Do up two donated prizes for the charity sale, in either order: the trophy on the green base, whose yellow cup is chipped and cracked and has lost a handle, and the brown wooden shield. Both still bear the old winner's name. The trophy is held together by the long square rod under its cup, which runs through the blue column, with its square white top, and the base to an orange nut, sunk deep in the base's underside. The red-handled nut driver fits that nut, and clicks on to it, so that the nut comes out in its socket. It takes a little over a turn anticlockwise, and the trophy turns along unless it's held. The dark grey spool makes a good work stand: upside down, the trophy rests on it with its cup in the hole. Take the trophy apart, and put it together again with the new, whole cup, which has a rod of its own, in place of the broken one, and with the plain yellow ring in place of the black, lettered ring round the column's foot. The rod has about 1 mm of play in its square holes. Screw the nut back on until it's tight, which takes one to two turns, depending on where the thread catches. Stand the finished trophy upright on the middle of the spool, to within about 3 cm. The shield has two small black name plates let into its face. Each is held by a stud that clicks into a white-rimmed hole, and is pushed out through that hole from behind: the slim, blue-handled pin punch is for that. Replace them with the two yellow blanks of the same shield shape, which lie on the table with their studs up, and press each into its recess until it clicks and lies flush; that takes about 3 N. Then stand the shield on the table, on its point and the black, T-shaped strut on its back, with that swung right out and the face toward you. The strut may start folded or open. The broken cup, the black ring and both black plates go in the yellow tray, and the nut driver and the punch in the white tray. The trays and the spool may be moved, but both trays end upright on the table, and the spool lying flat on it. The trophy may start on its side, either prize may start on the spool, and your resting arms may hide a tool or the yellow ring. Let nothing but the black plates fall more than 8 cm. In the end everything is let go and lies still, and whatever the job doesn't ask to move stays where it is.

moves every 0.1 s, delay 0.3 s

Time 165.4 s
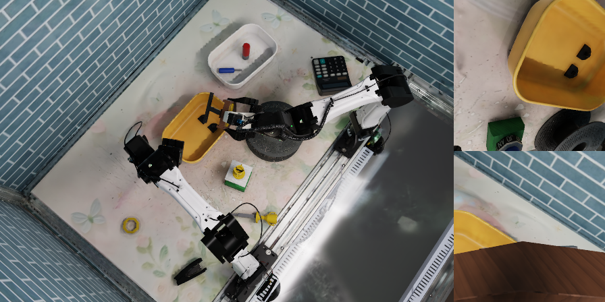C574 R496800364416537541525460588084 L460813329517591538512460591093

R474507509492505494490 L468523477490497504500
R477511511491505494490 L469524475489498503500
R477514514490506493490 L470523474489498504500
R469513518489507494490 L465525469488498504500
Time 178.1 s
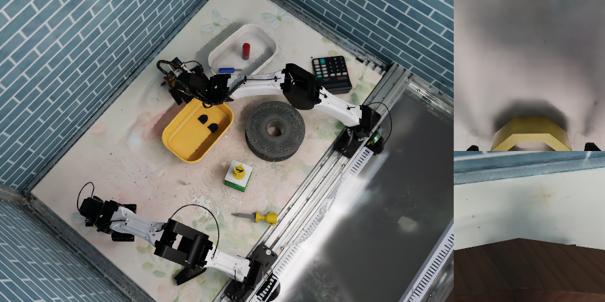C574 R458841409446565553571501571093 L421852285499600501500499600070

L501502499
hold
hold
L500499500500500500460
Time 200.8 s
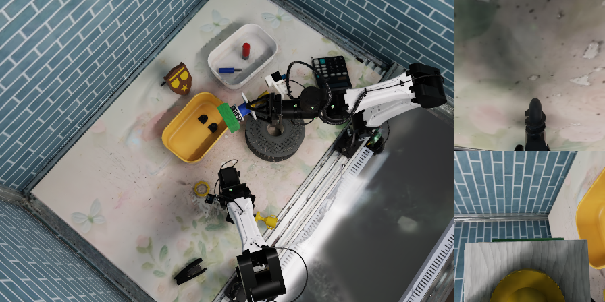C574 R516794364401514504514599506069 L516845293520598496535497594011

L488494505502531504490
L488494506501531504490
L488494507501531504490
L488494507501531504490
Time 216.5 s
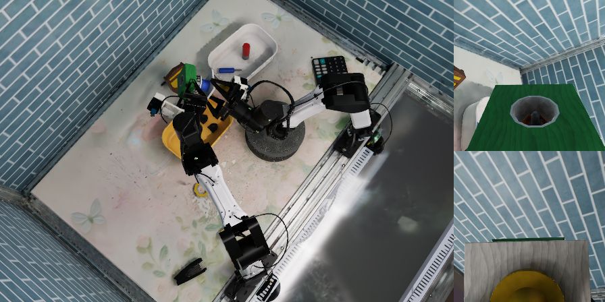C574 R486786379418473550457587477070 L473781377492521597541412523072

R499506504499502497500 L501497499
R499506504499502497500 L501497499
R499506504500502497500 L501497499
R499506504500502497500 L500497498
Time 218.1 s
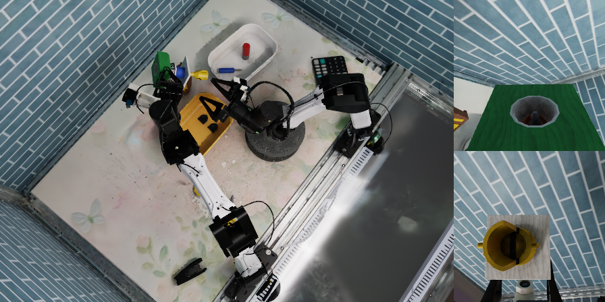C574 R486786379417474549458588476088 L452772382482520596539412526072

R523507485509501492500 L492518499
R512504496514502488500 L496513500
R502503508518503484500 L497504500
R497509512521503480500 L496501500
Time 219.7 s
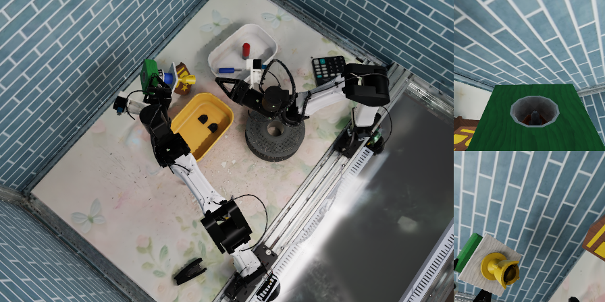C574 R493797391413498549516594532052 L446782381477522595537412529072

R499514520518495478500
R500514521517494477500
R502515521517493477500
R503515521516493477500
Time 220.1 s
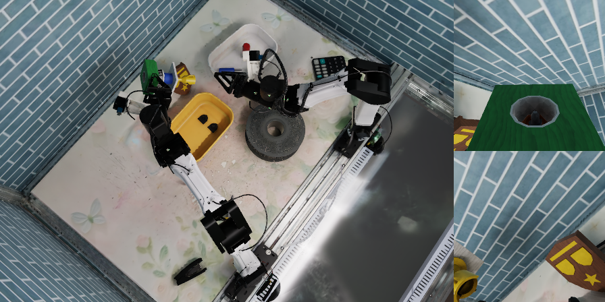C574 R493802398413509548535581547052 L446782381478522595536412529072

R506515521515492477500
R507516520515491477500
R510516521514490477500
R511516521513489478500
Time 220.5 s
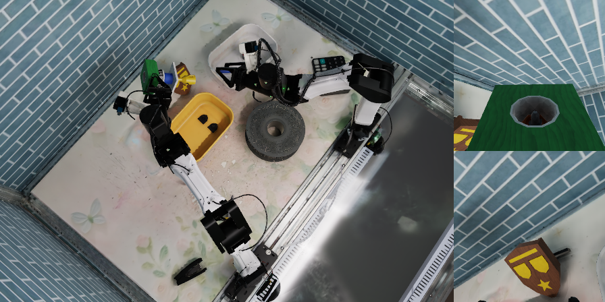C574 R496809408415524547552560561052 L446782382478522595537412529072

R513515521512488479500
R515513521511488480500
R517511521510488480500
R519509521509488481500
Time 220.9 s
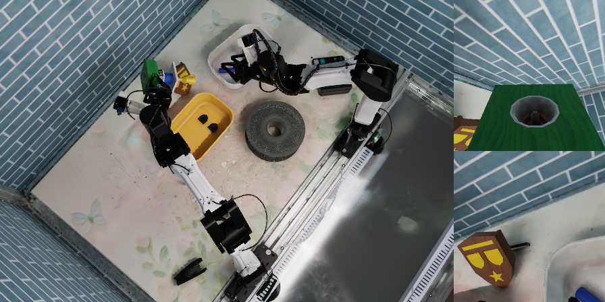C574 R502816416420538546559539571052 L446782382478522595537412529072

R521509521508487482500
R524510521507487482500
R526512518505485482500
R525511513504484483500
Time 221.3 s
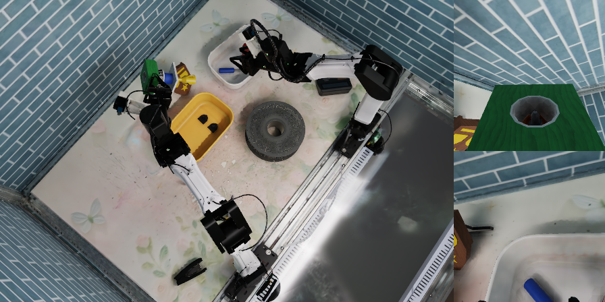C574 R509820425425551543559521578052 L446782382478522595537412529072

R517507506502486488500
R514505501501487490500
R512504499501488492500
R511503500501489493500
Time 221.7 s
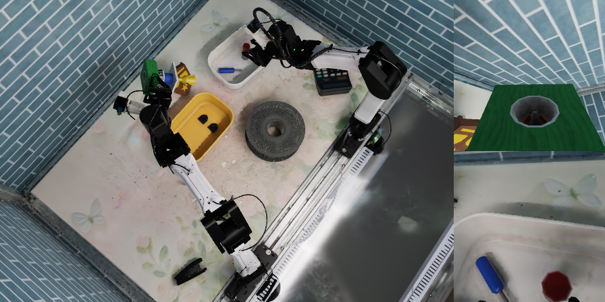C574 R518824432431561539555508583052 L446782382478522595537412529072

R507500501500491495500
R505499501500492497500
R503498500500493498500
R505500500499493498500
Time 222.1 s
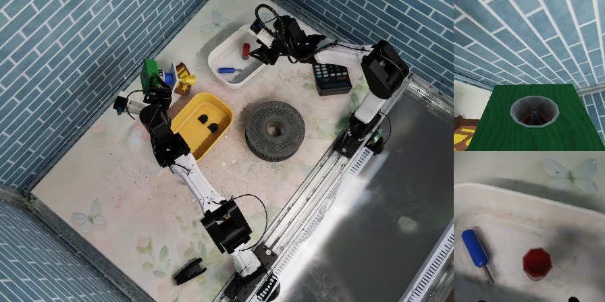C574 R524827433434567534547502588052 L446782382478522595537412529072

R505499500499494498500
R502497500499495499500
R501496500499495500500
R501496500499495500500
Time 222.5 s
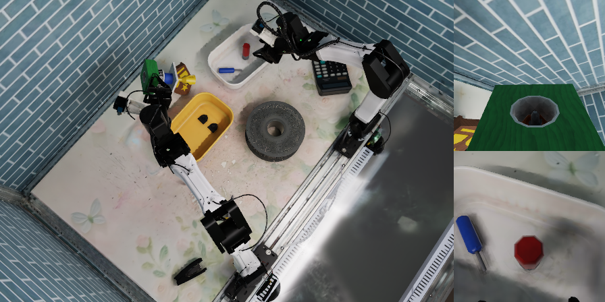C574 R527828434435570530542500591052 L446782382478522595537412529072

R500496500499496500500
R498495499500497501500
R496495499500497502500
R496495499499498502500
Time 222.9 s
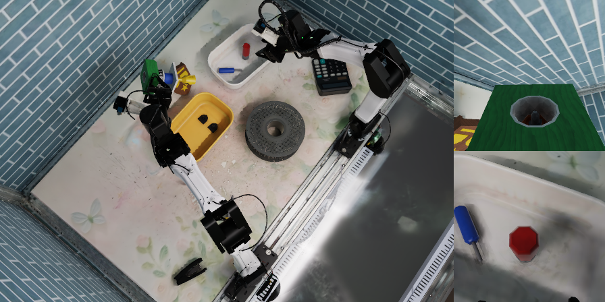C574 R529828434436572528540499592052 L446782382478522595537412529072

R496496499
R496496499
R497497500
R498498500
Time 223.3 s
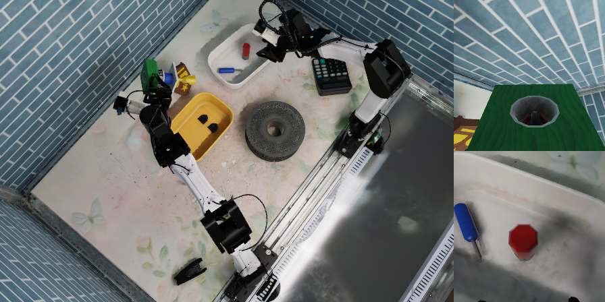C574 R529828434436572527539499592052 L446782382478522595537412529072

hold
hold
hold
hold
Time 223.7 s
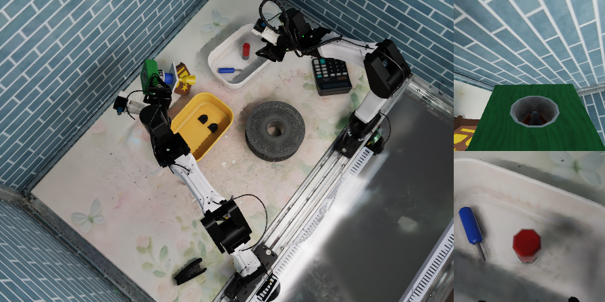C574 R528827434434571526538500593052 L446782382478522595537412529072

R493507503500501500500
R486512505501501501500
R481519508
R478526510
R483520507
R484516508
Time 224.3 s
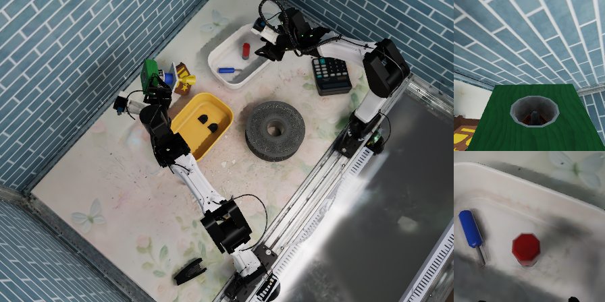C574 R526828435434570526538501593052 L446782382478523595537412529072

R484512509502502501500
R485512509
R487514506
R489514505
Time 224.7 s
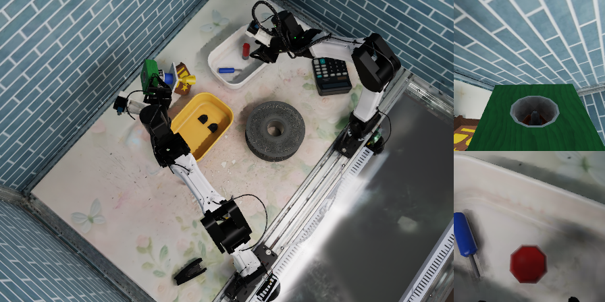C574 R522833436434571526538501593052 L446782382478523595537412529072

R489513505
R489513505
R491512504
R491512504
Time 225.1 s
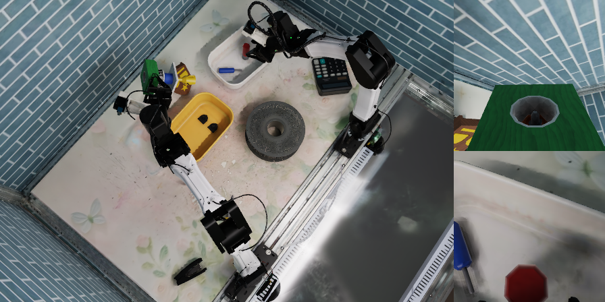C574 R520836438434571526538501593052 L446782382478523595537412529072

R491511505
R491511504
R493510503
R495509502
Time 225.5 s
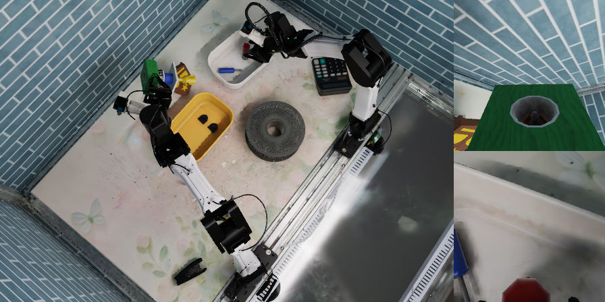C574 R518838438434570526538501593052 L446782382478523595537412529072

R496508502
R496508502
R497507501
R498504501
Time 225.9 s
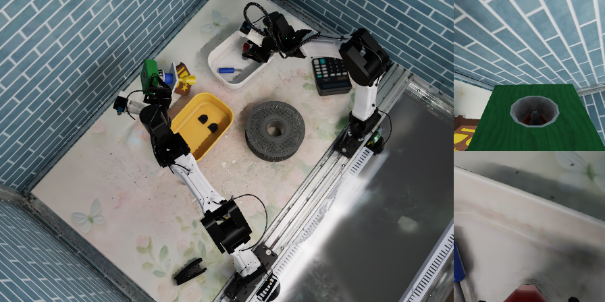C574 R517839439434570526538501592052 L446782382478523595537412529072

R499500501501501500460
R500499501500501500460
R501500500500500500468
R500500499500500500476
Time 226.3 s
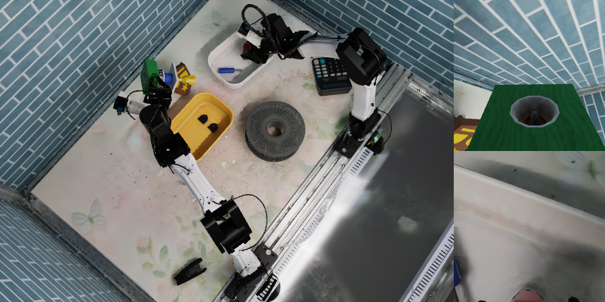C574 R516840439435570527539500592033 L446782382478523595537412529072

R500500499500500500476
R500500499500500500476
hold
hold
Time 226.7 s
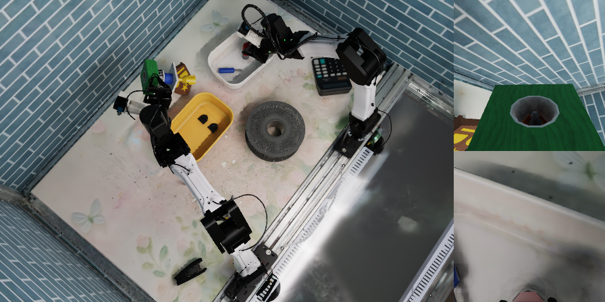C574 R516840439435570528539500592026 L446782382478523595537412529072

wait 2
R500493500 L505497496499499504490
R500485500 L511494491498498508490
R500476500 L524492492497497515490
R500467500 L537486493498496520490
R501467500 L536477496500497520490
R502466499 L537471498503498521490
R502470499 L532471497504496522490
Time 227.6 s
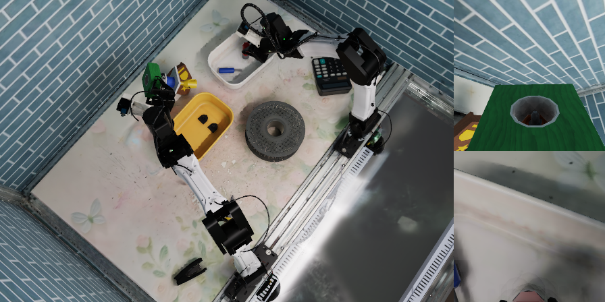C574 R516839439436571527539500592026 L449786380475526593541416534072

R502472498 L532477496504495523490
R502475499 L534480495503494522490
R503476499 L538481496503495522490
R502477499 L539479495504495522490
